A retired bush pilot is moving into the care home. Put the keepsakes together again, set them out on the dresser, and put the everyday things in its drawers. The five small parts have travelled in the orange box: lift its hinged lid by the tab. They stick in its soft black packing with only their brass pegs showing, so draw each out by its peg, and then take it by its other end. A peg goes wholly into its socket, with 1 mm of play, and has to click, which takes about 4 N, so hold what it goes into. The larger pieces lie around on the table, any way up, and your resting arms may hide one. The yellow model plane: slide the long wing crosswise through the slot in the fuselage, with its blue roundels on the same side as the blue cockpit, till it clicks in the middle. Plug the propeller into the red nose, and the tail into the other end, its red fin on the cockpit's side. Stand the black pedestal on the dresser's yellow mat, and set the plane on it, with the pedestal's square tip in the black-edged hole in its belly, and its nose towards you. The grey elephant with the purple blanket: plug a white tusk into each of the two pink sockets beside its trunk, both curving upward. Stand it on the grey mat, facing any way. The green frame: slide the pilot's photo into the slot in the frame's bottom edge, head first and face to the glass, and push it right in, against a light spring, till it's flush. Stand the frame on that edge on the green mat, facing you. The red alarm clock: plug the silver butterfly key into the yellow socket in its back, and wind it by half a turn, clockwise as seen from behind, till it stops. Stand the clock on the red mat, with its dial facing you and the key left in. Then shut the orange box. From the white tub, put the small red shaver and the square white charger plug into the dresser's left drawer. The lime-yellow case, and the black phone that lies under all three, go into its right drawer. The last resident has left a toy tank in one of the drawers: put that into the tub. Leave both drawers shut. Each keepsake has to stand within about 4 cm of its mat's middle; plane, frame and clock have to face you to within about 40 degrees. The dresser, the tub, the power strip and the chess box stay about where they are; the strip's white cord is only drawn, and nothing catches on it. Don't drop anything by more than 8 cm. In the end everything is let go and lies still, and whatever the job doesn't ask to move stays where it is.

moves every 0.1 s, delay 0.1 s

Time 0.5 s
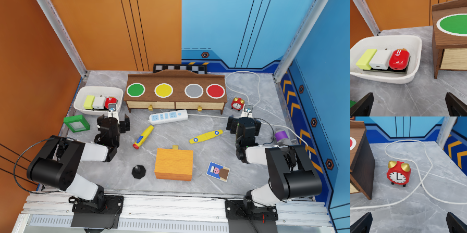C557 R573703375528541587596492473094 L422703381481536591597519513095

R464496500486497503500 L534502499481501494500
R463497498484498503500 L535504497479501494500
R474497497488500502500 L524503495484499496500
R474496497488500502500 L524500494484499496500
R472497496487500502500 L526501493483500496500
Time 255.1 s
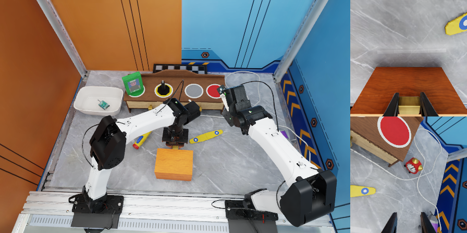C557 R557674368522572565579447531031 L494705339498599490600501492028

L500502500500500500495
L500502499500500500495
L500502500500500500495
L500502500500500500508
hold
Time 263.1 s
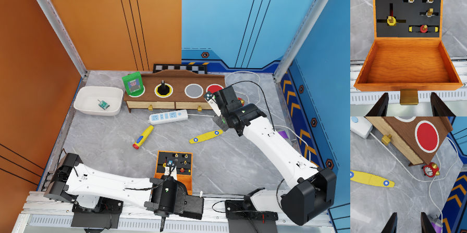C557 R545675361511580559570452553031 L490688288504594535600499491056

R476517472483485495500 L499480499503500501500
R475517469483484495500 L498477497503500502500
R475518466481484495500 L494476496503500503500
R479516470483486495500 L495478497503500503500
R476517467482484495500 L494485499503501504500
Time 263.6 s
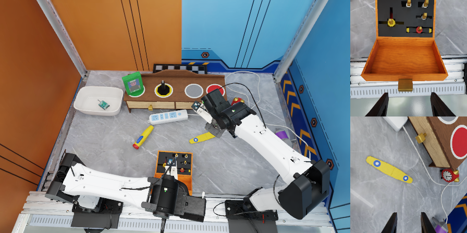C557 R534678353504589546557460572031 L491680286506594535600497492056

R476517463481483494500 L493493502503500505500
R480515467483486495500 L494497502503501505500
R478516464482484495500 L496497502503501503500
R478516462482484494500 L498497502502501502500
R481514466483486494500 L498497502502501502500
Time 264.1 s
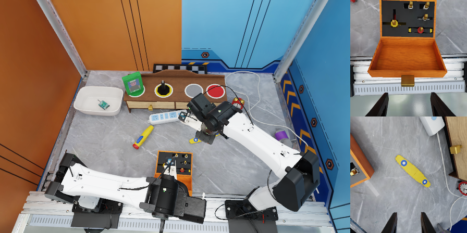C557 R523682344499595533542471586031 L490678286504594535600499492056

R478515462482484494500 L498497501502501502500
R479515460481484494500 L498497502502501502500
R482513463483485494500 L498497502502501502500
R481515461483485494500 L498497501502501502500
R484514463484486494500 L498497501502501502500
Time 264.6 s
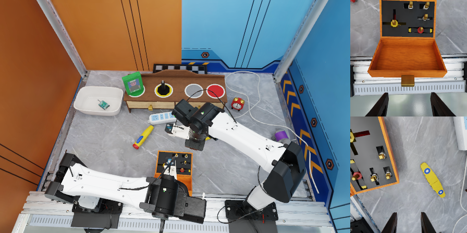C557 R512685335497598518525483595031 L490678286504594535600499492056

R486514465484487493500 L498497502502501502500
R491512471486490494500 L498497502502501502500
R497515477489493495500 L498497502502501502500
R502517480491494495500 L498497502502501502500
R503519482491495495500 L498497501502501502500
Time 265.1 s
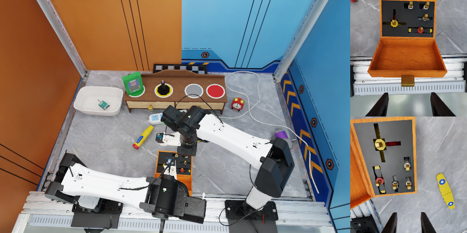C557 R505687329497600508514492599031 L490678286504594535600499492056

R504522482492495494500 L499497501
R504522484492496494500 L499498501
R504521484492496495500
R504521486493497495500
R505521487493497495500
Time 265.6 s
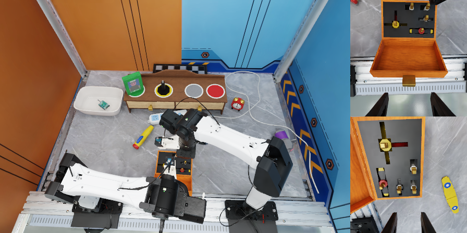C557 R504691327497600506511494599031 L490678286503593536600500492056

R506519487494497495500
R506516487494497495500
R506513487494497495500
R506512487494497495500
R507511487494497495500
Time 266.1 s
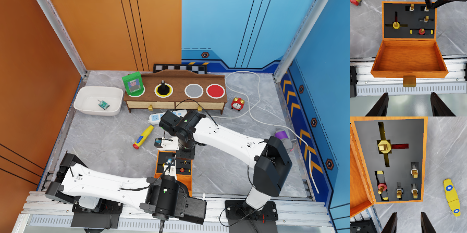C557 R504693327497600506511494599031 L490678286502593537600501492056

R507512487494497495500
R508512487494497495500
R508512487493498495500
R508511487493498495500
R508511487494498495500
R508511487494498495500
R508511487494498495500
R508511487494498495500
R509511487494498494500
R509511487494498494500
R508511487494498495500
R508511487494498495500
R508511487494498495500
R508510487494498495500
R508510487494498495500
R508510487494498495500
R508510487494498495500
R508510487494498495500
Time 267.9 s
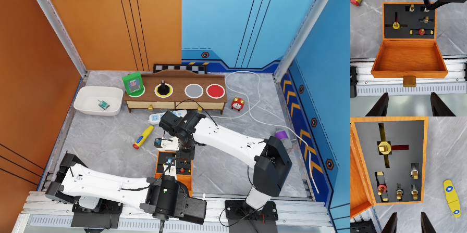C557 R503694327497600506511495599031 L490678287502593537600501492056

R508509488494498495500
R507507491495498496500
R505505494497499497500
R504503496498499498500
R504502497498499498500
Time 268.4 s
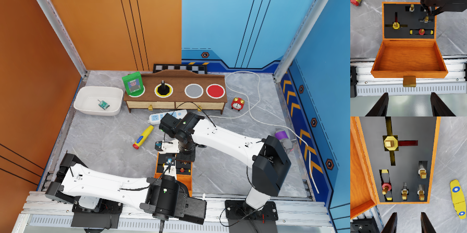C557 R504695325499600502509498600031 L490678287502593537600501492056

R503502497
R503502497
R503504497
R502506496499501498500
R501514495499501499500
R500518496500502500500
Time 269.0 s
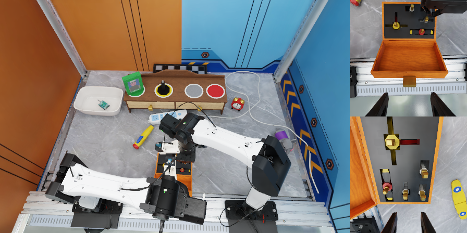C557 R504696324500600501509499600031 L490678287502593537600501492056

R498519498
R496515500501503502500
R495511502501502502500
R496510502
R496510501
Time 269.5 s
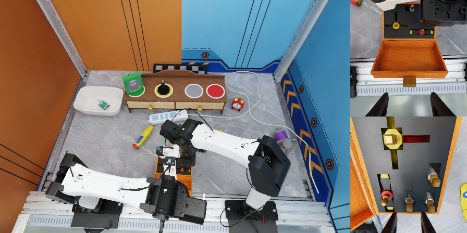C557 R505702323500600501509499600031 L490678287502593537600501492056

R498511501
R498509500
R498507500
R498507501
R499506500
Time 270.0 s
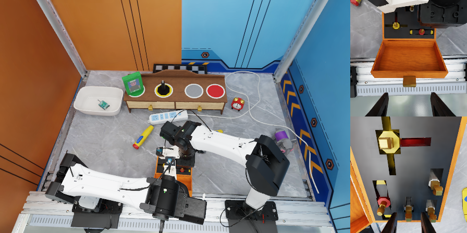C557 R504705323500600501509499600031 L490678287502593537600501492056

R499505500
R499503500
R499502500
R500502500
R500502500
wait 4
